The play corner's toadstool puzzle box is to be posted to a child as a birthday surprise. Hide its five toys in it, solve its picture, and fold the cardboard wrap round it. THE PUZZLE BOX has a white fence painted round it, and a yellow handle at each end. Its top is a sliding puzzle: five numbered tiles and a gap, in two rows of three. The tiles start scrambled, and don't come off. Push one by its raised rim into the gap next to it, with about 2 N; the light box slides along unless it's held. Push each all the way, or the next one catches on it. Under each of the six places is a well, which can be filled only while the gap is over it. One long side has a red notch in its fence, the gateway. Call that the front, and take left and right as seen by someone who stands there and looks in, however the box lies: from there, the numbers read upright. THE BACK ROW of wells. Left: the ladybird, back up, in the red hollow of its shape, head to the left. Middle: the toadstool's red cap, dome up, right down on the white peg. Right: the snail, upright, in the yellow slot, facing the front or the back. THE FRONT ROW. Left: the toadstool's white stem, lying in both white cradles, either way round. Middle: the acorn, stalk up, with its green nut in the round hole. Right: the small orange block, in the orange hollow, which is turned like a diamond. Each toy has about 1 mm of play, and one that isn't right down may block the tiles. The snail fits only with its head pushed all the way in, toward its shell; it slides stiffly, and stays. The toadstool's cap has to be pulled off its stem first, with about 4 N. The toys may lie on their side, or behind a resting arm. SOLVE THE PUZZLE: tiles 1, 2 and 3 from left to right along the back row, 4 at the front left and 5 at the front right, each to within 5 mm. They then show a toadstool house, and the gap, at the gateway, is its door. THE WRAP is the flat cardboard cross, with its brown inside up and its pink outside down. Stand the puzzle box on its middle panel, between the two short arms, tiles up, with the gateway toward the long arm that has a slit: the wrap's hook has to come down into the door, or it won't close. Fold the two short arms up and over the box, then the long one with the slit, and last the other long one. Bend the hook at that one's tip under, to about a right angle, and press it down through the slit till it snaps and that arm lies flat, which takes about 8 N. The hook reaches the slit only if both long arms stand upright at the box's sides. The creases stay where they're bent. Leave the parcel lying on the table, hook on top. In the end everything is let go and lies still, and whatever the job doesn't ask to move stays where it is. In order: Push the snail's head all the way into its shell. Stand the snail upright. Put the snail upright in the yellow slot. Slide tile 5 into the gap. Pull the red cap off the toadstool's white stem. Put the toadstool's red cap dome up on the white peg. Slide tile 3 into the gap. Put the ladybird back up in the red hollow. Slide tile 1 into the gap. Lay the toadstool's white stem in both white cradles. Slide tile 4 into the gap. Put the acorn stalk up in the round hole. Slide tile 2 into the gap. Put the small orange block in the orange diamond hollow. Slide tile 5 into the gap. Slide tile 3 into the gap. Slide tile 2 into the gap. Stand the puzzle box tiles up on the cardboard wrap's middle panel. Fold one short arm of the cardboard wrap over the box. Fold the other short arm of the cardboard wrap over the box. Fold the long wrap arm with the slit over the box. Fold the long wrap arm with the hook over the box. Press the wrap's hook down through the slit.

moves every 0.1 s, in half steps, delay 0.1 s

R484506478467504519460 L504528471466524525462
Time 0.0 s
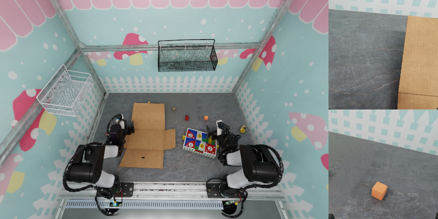C554 R580697363488516598597483515094 L431703372498537593600496504094

R469512456435510538460 L511558440432550552462
R452490436410518549475 L512532434421570567480
R447494426389526554495 L511496440425582569500
R444522402363538549500 L512484439429590562500
R437520376348548543500 L513484430428596554500
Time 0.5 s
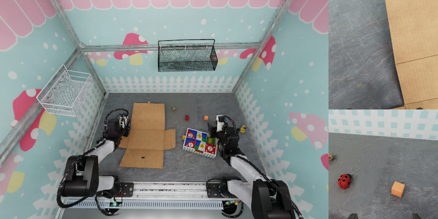C554 R572688359484541590599507514051 L432702367506568573591527468057

R430488359347560523500 L515484422430604542500
R429460344348572505500 L517482421431610531500
R430458356363570486500 L519482417434614517500
R437462364380566470500 L523474415435618506500
R474478384409554467500 L524464417444618490500
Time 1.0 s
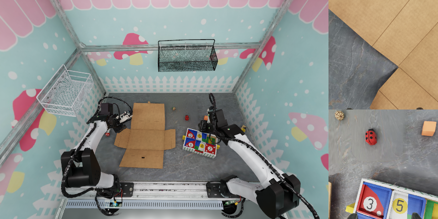C554 R551679349491587549597518487051 L431694363520591537547524415057

R514494406442542469500 L524456422449616477500
R553510426463532476500 L516462445460592474500
R552508449478522482500 L511468467468570474500
R533500472489512487500 L514478469478544477500
R523496483494508490500 L519484465483526482500
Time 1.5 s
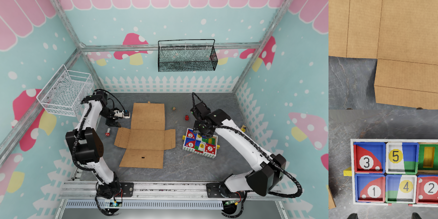C554 R550679338506596527595503470051 L429689363535594506498507400057

R520496488495506493500 L520488458484514483500
R516494491497506494500 L520488467487506486500
R516494491497506494500 L516488474489502487500
R515494492498506495500 L517488477489500487500
R515494492498504495500 L516488479489500487500
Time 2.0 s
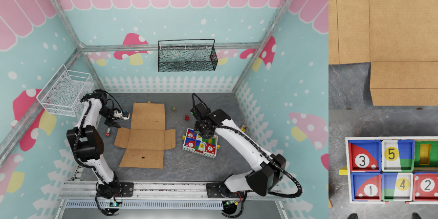C554 R551679338507596526595502469051 L430689360536593502493505400057

R515494492498504495500 L516488479489500487500
R515494492498504495500 L515488481490500488500
R515494492498504495500 L515488481490500488500
R515494492498504495500 L515488481490500488500
R515494492498504495500 L515488481490500488500
R513494493498504495500 L515488481490500488500
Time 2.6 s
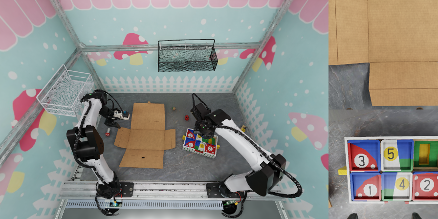C554 R551679337508596526595501469051 L430688360536593502492505400057

R509494496 L515488481490500488500
R505494498 L513490484490498488500
R503494499 L509494487493498492500
R502494501 L505500491494498494500
R502494501 L504502493
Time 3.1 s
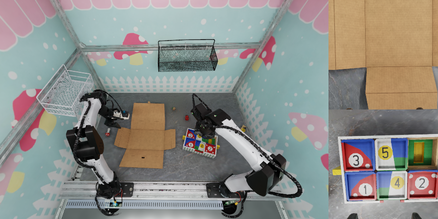C554 R552679337510596525595499468051 L431687359541591500493503400057

R502494501 L503502495
R502494501 L503504495
R502494501 L503504495
R500494500 L500504496
R499496502 L500504496
L502504496
L502504496
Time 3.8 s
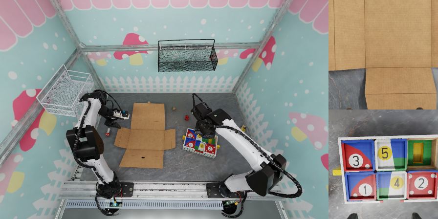C554 R553678337510596525595499468051 L431687358541591499493503400057

L502504496
R532508517501528503537 L503504495
R564520534501554507537 L503504495
R601534549501582507520 L502504496
R618548556499592506500 L502504496
R621560558496596507500 L502504496
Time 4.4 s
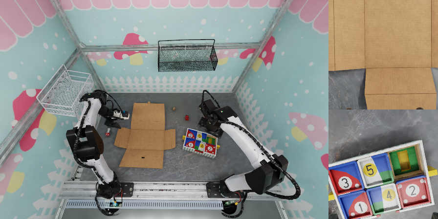C554 R567680343516596522577502436087 L432687358541591499493502400057

R624564557495598504500 L502502496
R622560556497598505500 L502502496
R620552560501598503500 L502502496
R620548560504600502500
R622548556502600501500
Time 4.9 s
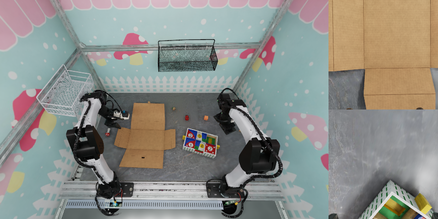C554 R594690354523597505521500402087 L432687358541591499493502400057

R621550549498602499500
R621552542494602499500
R617552535490600497500
R615552527487600500500
R602548530491580500500
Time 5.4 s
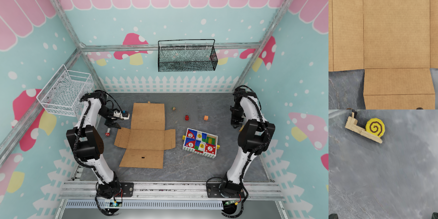C554 R621699368522597492457503410087 L432687358541591498493501400057

R589546529494564499500
R545534508490538502500
R511524492489518503500
R488520476484508505500
R485516476486502504500
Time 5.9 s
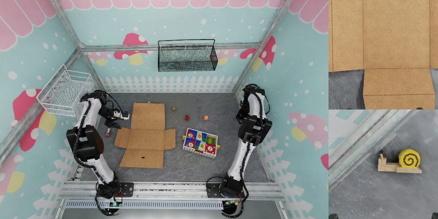C554 R634702374521597489433506426087 L432687358542591498493501400057

R488516480486500504500
R490516485489500503500
R490516485489500503500
R490516485489498503500
R491516486489498503500
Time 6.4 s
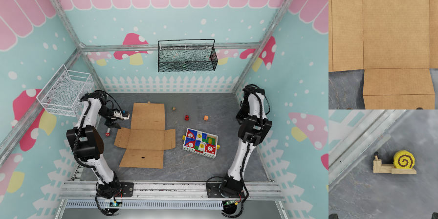C554 R634702373520597487433505426087 L432687358542591498493501400057

R490516485489498503500
R489516487489498503500
R490516488489498503500
R490516488489498503500
R490516488490498502500
R490518488489498503500
R490520488489498503500
R490520488489498503500
R490520488489498503500
R490520488489498503500
R490520488489498503500
R490518488490498502500
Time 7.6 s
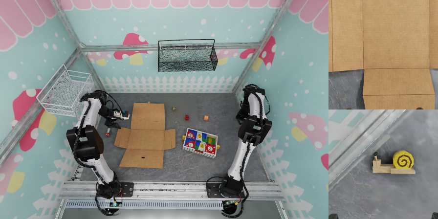C554 R634702373520597487433504426087 L432687358542591498493501400057

R491518491492498502500
R493512492495498502500
R497510494
R498510492
R498508495
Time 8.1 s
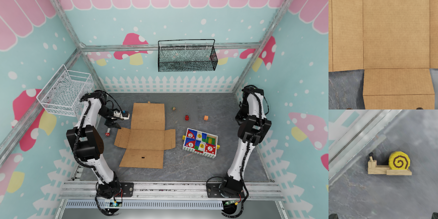C554 R633703372520597485433502426087 L432687358542591498493501400057

R498508495
R497506496
R497506496
R517530493503500499500
R531548489506502497500
R533544493510500494500
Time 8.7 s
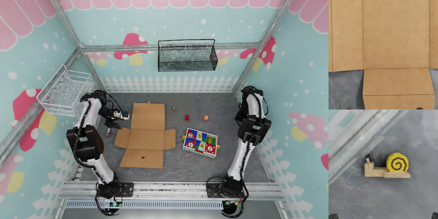C554 R633710369518596480433497426087 L432687358542591498493501400057

R538520497515500492500
R536496505518500492500
R527488501515500492500
R520488501513498493500
R515494497509498496500
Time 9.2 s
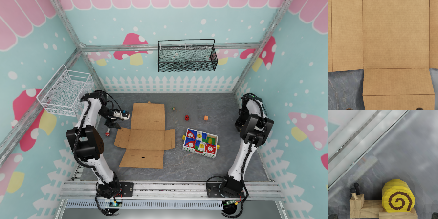C554 R637719366518596481432498427087 L432687358542591498493501400057

R513492498509498496500
R513488498509498496500
R512484499509500496500
R512484499508500498500
R513488498506500497500
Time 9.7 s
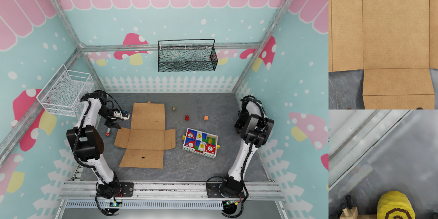C554 R637721365518596481432498427087 L432687358542591498493501400057

R512490495
R508492493
R510492494
R510492494
R508492493
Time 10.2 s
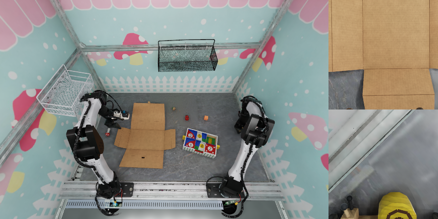C554 R637721365519597482432500427087 L432687358542591498493501400057

R508492493
R508492493
R508492493
R510492494
R509492496
R507492499
R504492500
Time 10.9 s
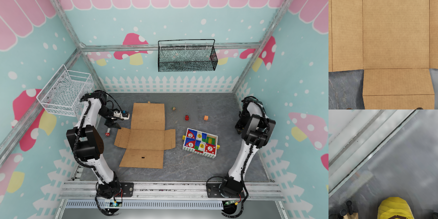C554 R638721364519597482431500427087 L432687358542591498493501400057

R502492501
R502492501
R502492501
R502492501
R502492501
R502492501
R502492501
R502492501
R502492501
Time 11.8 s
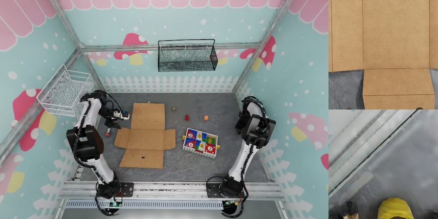C554 R638721364519597483432500427087 L432687358542591498493501400057

R502492501
R501492503
R501492503
R500494504
R501496503
R501496503
R500496504500500500495
R500496504500500500495
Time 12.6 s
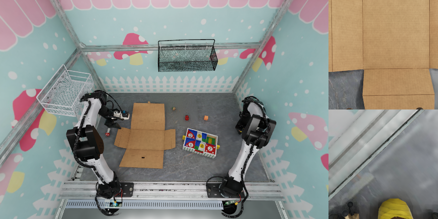C554 R638721364519597483432501427086 L432687358542591498493501400057

R500496504500500500490
R500496504500500500490
R500496504500500500490
R500496504500500500490
R499498502500500500490
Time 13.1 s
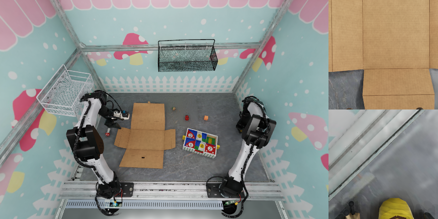C554 R639720364520597483432501427068 L432687358542591498493501400057

R497502501499500502490
R496504498499500502490
R496504498499500502490
R498504499499500502490
R498504499499500502490
